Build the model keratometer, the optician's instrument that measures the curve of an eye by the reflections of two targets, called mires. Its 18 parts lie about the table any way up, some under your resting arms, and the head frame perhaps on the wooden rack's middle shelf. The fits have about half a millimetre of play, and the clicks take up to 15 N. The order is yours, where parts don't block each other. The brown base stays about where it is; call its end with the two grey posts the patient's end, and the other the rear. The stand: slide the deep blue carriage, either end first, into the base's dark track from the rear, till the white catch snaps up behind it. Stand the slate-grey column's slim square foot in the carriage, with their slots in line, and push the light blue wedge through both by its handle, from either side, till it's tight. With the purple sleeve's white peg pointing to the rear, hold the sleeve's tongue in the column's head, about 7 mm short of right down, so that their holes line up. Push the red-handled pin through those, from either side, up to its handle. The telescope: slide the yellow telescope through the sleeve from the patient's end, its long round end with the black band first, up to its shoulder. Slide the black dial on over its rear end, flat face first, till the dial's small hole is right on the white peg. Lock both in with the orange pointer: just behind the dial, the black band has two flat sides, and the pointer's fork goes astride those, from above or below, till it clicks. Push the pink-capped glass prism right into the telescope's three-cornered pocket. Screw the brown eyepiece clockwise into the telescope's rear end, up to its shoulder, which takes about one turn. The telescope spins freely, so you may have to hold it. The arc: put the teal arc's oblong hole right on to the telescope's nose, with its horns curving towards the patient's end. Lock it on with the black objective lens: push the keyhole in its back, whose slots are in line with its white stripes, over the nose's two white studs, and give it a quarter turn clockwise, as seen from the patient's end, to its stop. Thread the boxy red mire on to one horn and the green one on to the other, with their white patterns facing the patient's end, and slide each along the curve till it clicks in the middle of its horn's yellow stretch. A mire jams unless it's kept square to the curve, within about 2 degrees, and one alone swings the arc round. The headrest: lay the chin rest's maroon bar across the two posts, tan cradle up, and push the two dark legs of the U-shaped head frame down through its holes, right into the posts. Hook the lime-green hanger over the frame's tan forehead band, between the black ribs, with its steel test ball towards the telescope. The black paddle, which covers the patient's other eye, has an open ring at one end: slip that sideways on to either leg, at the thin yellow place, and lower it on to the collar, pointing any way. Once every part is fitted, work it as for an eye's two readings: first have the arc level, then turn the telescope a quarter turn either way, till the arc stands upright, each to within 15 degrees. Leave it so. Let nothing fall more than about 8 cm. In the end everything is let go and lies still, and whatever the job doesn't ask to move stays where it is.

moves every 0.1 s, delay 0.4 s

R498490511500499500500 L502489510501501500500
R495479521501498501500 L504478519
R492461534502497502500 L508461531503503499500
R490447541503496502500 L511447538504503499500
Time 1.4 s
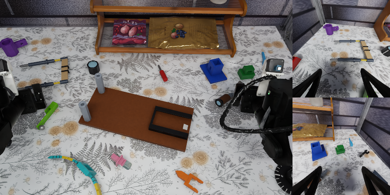C553 R580626354523536591597491479095 L412633355482548586598498522095

R489439538502496502500 L513438535504504498500
R489438532499496502500 L514437530502504498500
R489441522496495502500 L516437521499504498500
R489443515493495503500 L518438515497505498500
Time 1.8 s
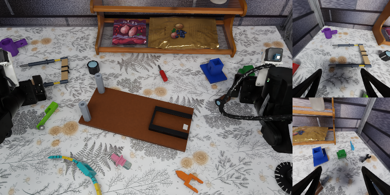C553 R579622359522536591598491480095 L412629359482547586598498521095

R490450505490494503500 L520440505494506497500
R490454498488495503500 L520442497492506497500
R491466488485495503500 L520452487488506497500
R491474481483495503500 L520461480486506497500
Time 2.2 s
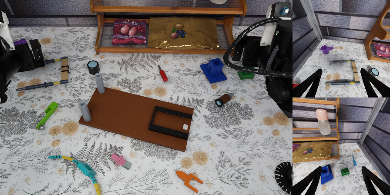C553 R575598373517532593599495484095 L416606373486541590598496517095

R492486473479495503500 L519476471482505498500
R492494468477495503500 L518486465479505498500
R493503462474496503500 L517497458476505498500
R493510457472496503500 L515503453474505499500
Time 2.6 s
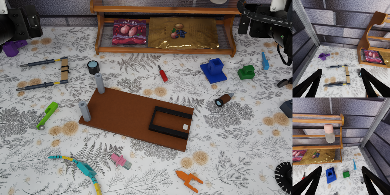C553 R573582375512539591599495489095 L422586375492544589599495512095

R494517453471497503500 L513511448472505499500
R494522451470497503500 L512514446471504499500
R495526449469497503500 L510517444471504500500
R495526448468498503500 L509519444470503500500
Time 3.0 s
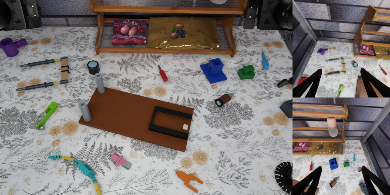C553 R571578370507554584600495494095 L427580370496557582600495508095

R495524450470499503500 L506520446471503501500
R496522454473499502500 L505518451474502501500
R497518459477499502500 L503516457477502501500
R497511470483500502500 L502510469484501500500
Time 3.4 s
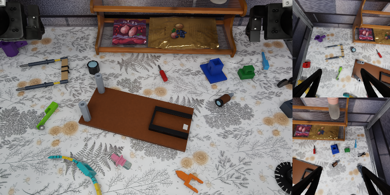C553 R570582358504574567600496499095 L431583357499576565600497505095

R497506476486500502500 L502506474487500500500
R498503479489500502500 L502503477488500500500
R498503480490500501500 L502502479489501500500
R498502482491501501500 L502501481490501500500
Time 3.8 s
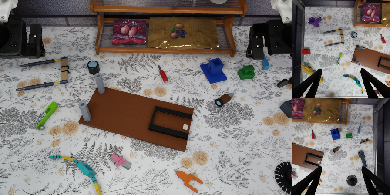C553 R569588345502589546600497501095 L432588344500589545600499502095

R498501484491501501500 L502501482491500500500
R498500485492501501500 L502501483492500500500
R498501485492500501500 L502500483492500500500
R498502485492500501500 L501500483492500500500
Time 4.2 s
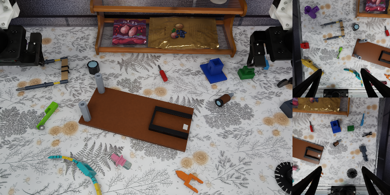C553 R569590339501594535600498502095 L433590338499594535600500502095

R498500488494500501500 L501499487494500500500
R498499492496500501500 L502499490495500499500
R498498494497500501500 L502498492496500499500
R498498496 L502498493497500499500
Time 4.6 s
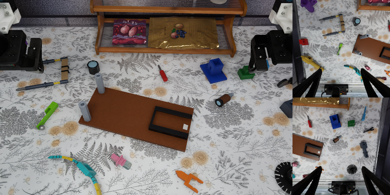C553 R569591336501596529600499502095 L433591335499596529600501502095

R498498496 L501498494
R499498497 L501497494
R499499497 L501497495
R499500497 L501498497
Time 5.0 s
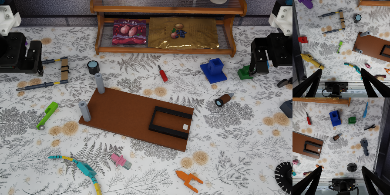C553 R569591334501597526600499502095 L433592333499596526600501501095

L501500498
hold
hold
hold
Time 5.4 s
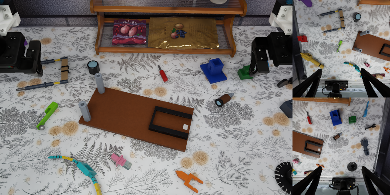C553 R568591334500597525600499502095 L433591332499597525600500502095

hold
hold
hold
hold
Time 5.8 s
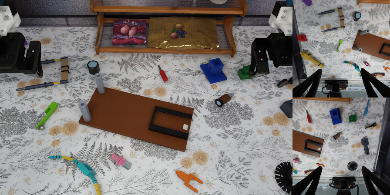C553 R568591333500597524600500502095 L433591332499597524600500502095

R498505515505499502470
R496510530511498503470
R496511530511498503484
R495514536514497504500
R495513543517495504500
R496511538516495503500
R497511542519495503500
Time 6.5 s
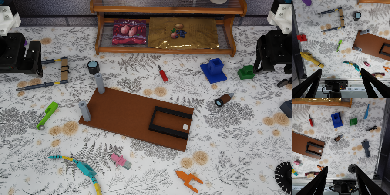C553 R567592337498596529600501502066 L433591332499597524600500502095

R497513545521494504500
R498518546523494504500
R499518547524493503500
R498518545525493502500
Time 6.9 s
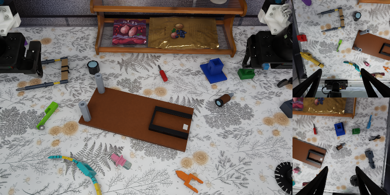C553 R565596346493592539600505505066 L433591332499597524600500502095

R498518544525493502500
R499520539524493501500
R500520535524493501500
R500519529524493500500
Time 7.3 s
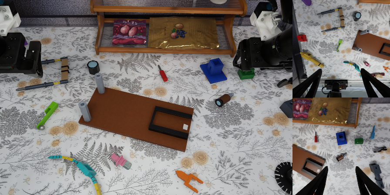C553 R564605355488584552599508510066 L433591332499597524600500502095

R500517525524494500500
R499515521524494500500
R499513519524494499500
R499511517524494499500
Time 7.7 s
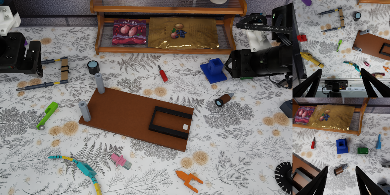C553 R563615362483576563598508516066 L433591332499597524600500502095

R499508516523494499500
R500499514519496499500
R500493517516497498500
R499490518514498498500
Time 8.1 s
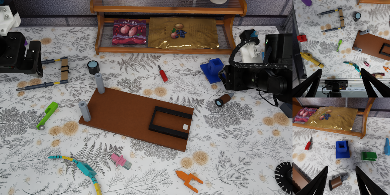C553 R563626365479566572597507522066 L433591332499597524600500502095

R499495516511498498500
R498498514508498499500
R499496513507499499500
R498493514508499499500
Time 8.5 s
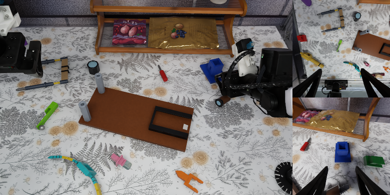C553 R562631368476556579596504526066 L433591332499597524600500502095

R498492514508499499500
R498494514507499499500
R499493511506499499500
R500492508506499499500
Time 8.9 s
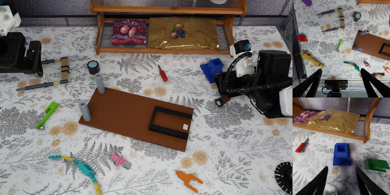C553 R562634370476555580596503527066 L433591332499597524600500502095

R500491506506499499500
R500491506506499499500
R500492505505499499500
R500492505505499499500
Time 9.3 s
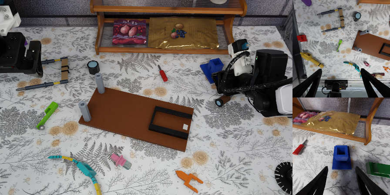C553 R561635373476554581596503527066 L433591332499597524600500502095

R500494504504499499500
R500496503503499499500
R501498501
hold
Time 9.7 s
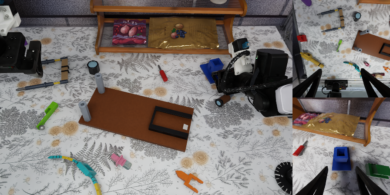C553 R561634374476552582596503527066 L433591332499597524600500502095

hold
hold
hold
R498504507
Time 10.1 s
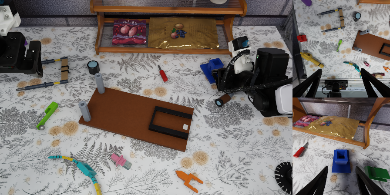C553 R561632375475549583596501528066 L433591332499597524600500502095

R497508515500501500500
R496511521
R496510520
R497506514
R499503512
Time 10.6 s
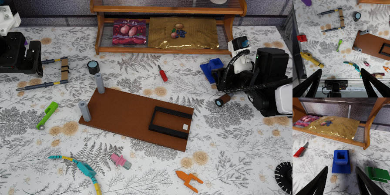C553 R561633376475549583596500529066 L433591332499597524600500502095

R500502511
R500503511
R500503509
R500503509
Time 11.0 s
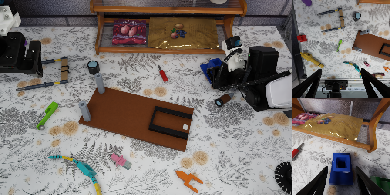C553 R559637381474550582595501530066 L433591332499597524600500502095

R500504509
R500504509
R500503506
R501501504
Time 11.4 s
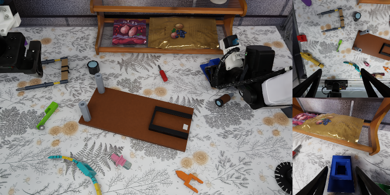C553 R558638383474549583595500530066 L433591332499597524600500502095

R502500503
R502499503
R502500502
R502500502
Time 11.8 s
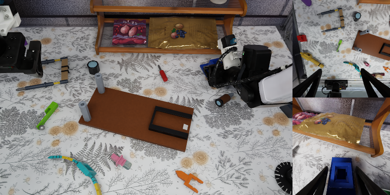C553 R557639385474549583595500530066 L433591332499597524600500502095

R502501502499502500460
R501500501499501500460
R501501500499501500460
R500502499499500500468
R500502499499500500468
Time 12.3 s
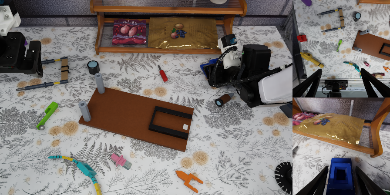C553 R558639386475549583596500529057 L433591332499597524600500502095

R500502499499500500468
hold
hold
hold
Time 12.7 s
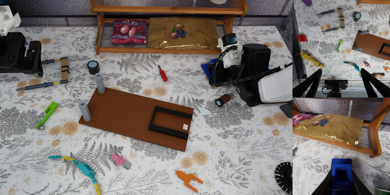C553 R558639386475549584596500528034 L433591332499597524600500502095

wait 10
R500492499 L512507506499505498460
R500482499 L524514513498510495460
R500481499 L524514513498510494460
R499470497500498500490 L528516515498512492460
R497459497502497501490 L532515514499513491460
R496452498503496501490 L536517514499515491473
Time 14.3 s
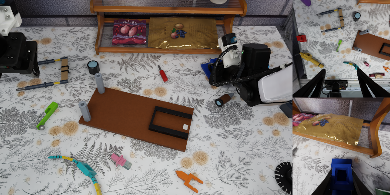C553 R558639386475549584596500528034 L434591332500597524600500501077

R493445494505490501490 L540519513498516490489
R491440490506485501490 L541520512498517489500
R490442487507482501490 L539518510498515489500
R493448481506480499490 L541518508498516489500
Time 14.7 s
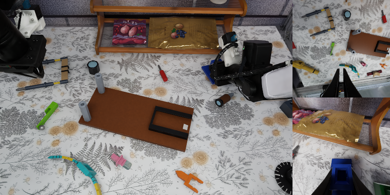C553 R558638384476556579596502528034 L443597337509597520599493489006

R495456476505479498490 L542519506498517488500
R495462475505479498490 L540517505498516489500
R496467471505479498490 L541518503498516488500
R497471466505478497490 L542519502498516488500
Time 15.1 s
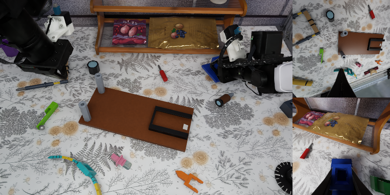C553 R556629378467559574593505538034 L455603340520597515595484474000

R497474468505479497490 L538516501498515488500
R498480463505479497490 L539518499498515488500
R498488459504478497490 L540519498498516488500
R498490464504481498490 L535516497498514489500
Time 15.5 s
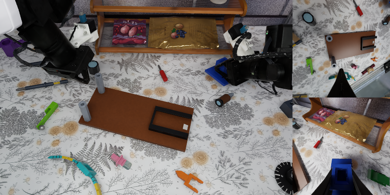C553 R557624370457563565585505552034 L466609342531595509589475461000

R498492463504482498490 L535518495497514489500
R498493463505481498490 L535518494497514488500
R498496462505481499490 L536519493498514488500
R497497463505481500490 L536520492498514488500
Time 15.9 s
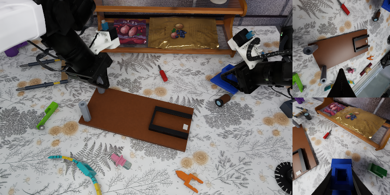C553 R558623361451566557578503563034 L476614342539592503581467451000

R495499465505482501490 L532519491498513489500
R494499467506483502490 L528518492498511489500
R492498469506483503490 L522517492498509490500
R492498471507484504490 L518515493498508492500
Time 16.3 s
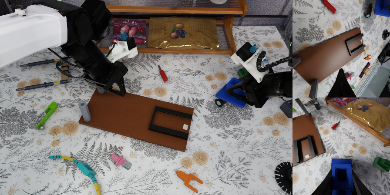C553 R560626349446570547567502574034 L487622341548588494569458441000

R490498473508484505490 L515513494498507493500
R489498473508485506490 L513511495498506494500
R489494481508488506490 L509508495498504495500
R488492484508489507490 L507507495498503495500
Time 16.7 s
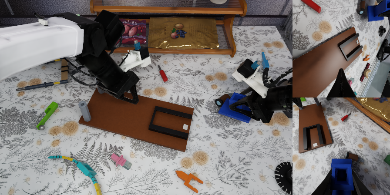C553 R561629341442572539559503581034 L494627339553584489561453436000

R488491486508490508490 L506507495498503496500
R488492487507492508490 L506507494498503496500
R488493488507493509490 L505507494498503497500
R488492489507493509490 L504507494497503497500
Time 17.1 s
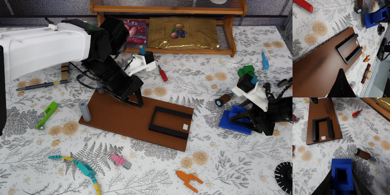C553 R560633333438571532549503587034 L497630339555582486556451433000

R488492490507493509490 L504507494497503497500
R490491493506495509490 L503506495497502497500
R490491493506495509490 L503505495498502497500
R489493493506495510490 L503505495498502498500
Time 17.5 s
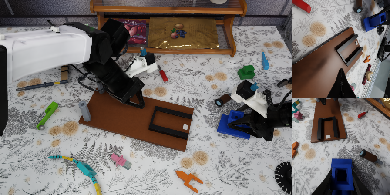C553 R558635330434569530543502590034 L498632339556581486555450433000

R489494493506495510490 L503506494497502498500
R490493494505496509490 L503505495497502498500
R492492496505497508490 L503505495497502498500
R493490498505498507490 L503503495498502498500
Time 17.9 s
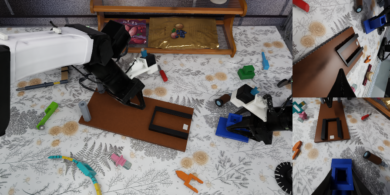C553 R557635328431567528540502592034 L499633339557581485554450432000

R494491498504498507490 L503502495498502497500
R494491497504498507490 L503502495498502497500
R494491497504498507490 L502502495498501498500
R494492498503498506490 L501502496
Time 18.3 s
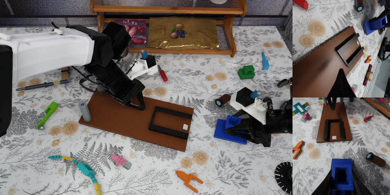C553 R556636327429565528537501593034 L499634338556581484554450432000

R495492499503499505490 L500501498
R497493500502499503490
R498495500
R500497501
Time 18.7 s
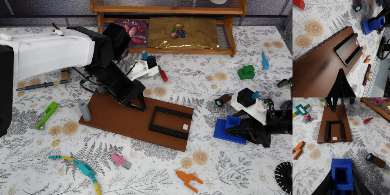C553 R555635326427562528536501593034 L499634338558580483552448432000

R500498500
hold
R498501498500500501490 L500502500
R496503496501498502490 L500504500
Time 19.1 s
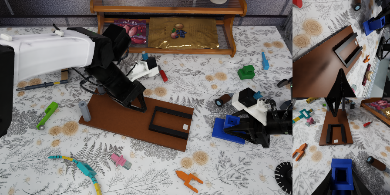C553 R554634326425559528535500594034 L500634337558579482552447433000

R494504495501498503490 L500506500
R493505495501497504490 L500506500
R492505496501497504490 L500506501
R491505497501497504490 L500505501
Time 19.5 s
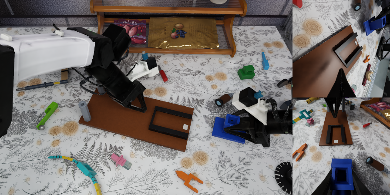C553 R554633326424559529535500594034 L500634337558579482552447433000

R490507497501497504490 L500505501
R490508497500497505490 L500505501
R489508497500497505490 L500506501
R490508498500498504490 L500506501
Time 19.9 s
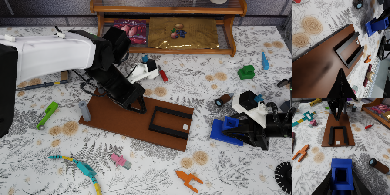C553 R552634325422556528534499594034 L499636337558579482552447433000

R490507498500498504490 L500509502
R490506499499498504490 L501510503
R490506500498499503490 L501511502
R490506500497499503490 L500509501
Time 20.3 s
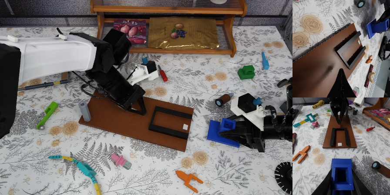C553 R550635324419552527531499595034 L499638337558579482552447433000

R490506500497500503490 L498510500500500501500
R491506501497500502490 L496512499500500503500
R493506501497500502490 L496510500
R492506502497501501490 L494511499500500504500
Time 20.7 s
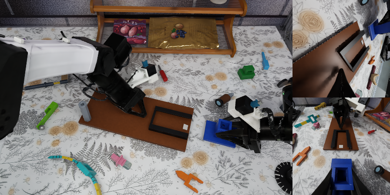C553 R548635324417550527529497596034 L499641337558580482552447433000

R492506502497501501490 L492514498499499505500
R490506502497501501490 L492514498499499505500
R490505503 L492514498499499505500
R492505504 L492514498499499506500
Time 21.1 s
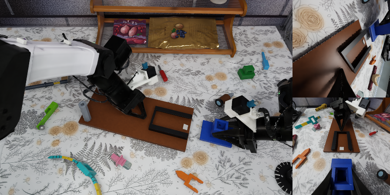C553 R546635324417549526529497596034 L500642337558579482552447433000

R492505504 L492514498499499506500
R493505505 L492514498499499506500
R492505505 L492514498499499506500
R495506504 L492513498499499506500
